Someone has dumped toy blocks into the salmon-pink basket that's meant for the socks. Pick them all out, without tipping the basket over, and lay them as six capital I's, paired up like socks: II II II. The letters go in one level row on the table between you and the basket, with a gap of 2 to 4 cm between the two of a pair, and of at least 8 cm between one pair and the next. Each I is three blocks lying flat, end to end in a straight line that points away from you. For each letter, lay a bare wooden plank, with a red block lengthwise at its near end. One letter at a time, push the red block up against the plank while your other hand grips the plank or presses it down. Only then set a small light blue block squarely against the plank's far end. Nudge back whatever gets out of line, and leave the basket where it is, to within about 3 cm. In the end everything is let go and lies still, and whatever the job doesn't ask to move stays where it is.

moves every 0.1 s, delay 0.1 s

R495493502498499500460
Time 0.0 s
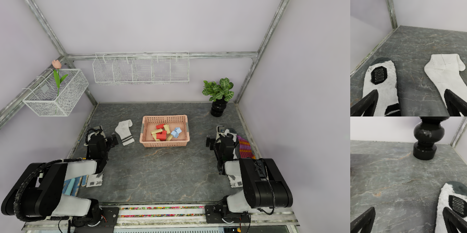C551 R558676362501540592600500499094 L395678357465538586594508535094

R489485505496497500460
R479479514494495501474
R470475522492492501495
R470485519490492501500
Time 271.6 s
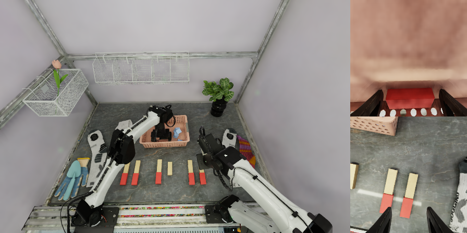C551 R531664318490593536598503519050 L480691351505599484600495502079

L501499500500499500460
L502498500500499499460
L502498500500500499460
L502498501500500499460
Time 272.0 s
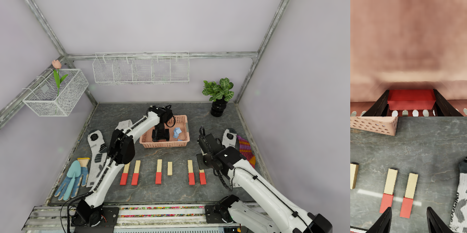C551 R531664318490593536598503519050 L480691352503599485600497502059

R510500501 L504488504503500497490
R520500503499500499500 L505478508505500495490
R532500503 L506466511509500492490
R539501502498497499500 L506454513511500491490
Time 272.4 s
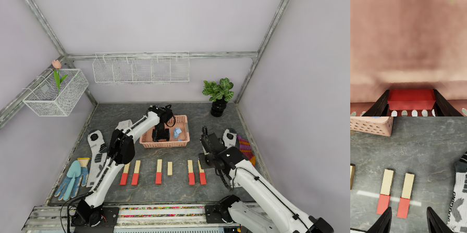C551 R535664319492593537599502517050 L480691352504599487600496502059

R526502498497495500500 L506458510509500492490
R519502495498492500500 L507455510510501491490
R515502494498491501500 L506455509510501491490
R518501494498493501500 L506452509511502491490
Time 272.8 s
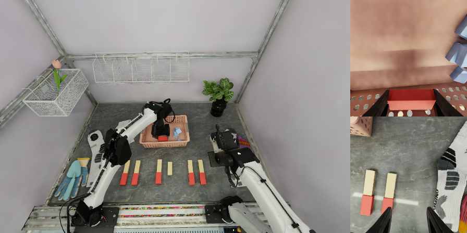C551 R546664321494593537599501515050 L482681355510599496599490501058

R519500494499494501500 L508446503512506491490
R514501493499493501500 L510445497512510491490
R512501493499493502500 L511449493511512492490
R505501494499494502500 L515456484509517495490
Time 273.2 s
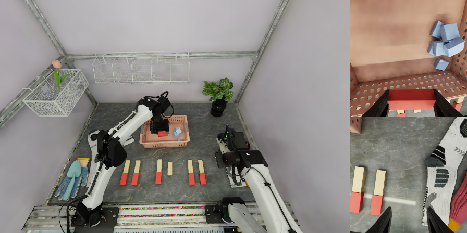C551 R554663320494593537599500515050 L482667356517598506598483497058

R499501496499494502500 L521465474508522498490
R495502496499495502500 L523475465505526501490
R495502497499496502500 L522480461504527503490
R495501497499497502500 L516486460503527505490
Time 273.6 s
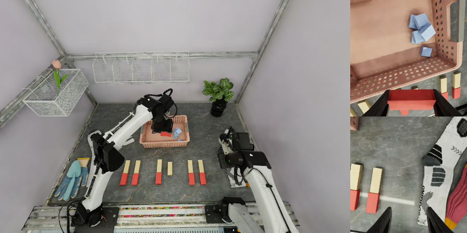C551 R556663319494593537599500517050 L487659350521597510596482479058

R495501498499497502500 L512491461502527506490
R495501498499497502500 L511495462501527506490
R495501498499497502500 L511497463501527506490
R495500498499497502500 L510500463500528506490
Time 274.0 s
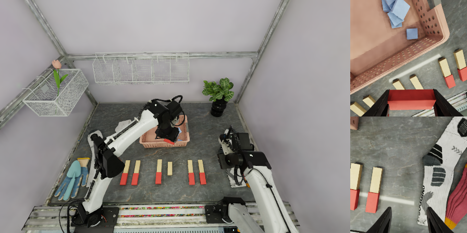C551 R556663319494593537599500517050 L492658336516598506587488452058

R495501498499497503500 L509501462500528507490
R496500498499498502500 L507504463500528507490
R497501498 L506506463499527506490
R497501498 L504509463499527506490
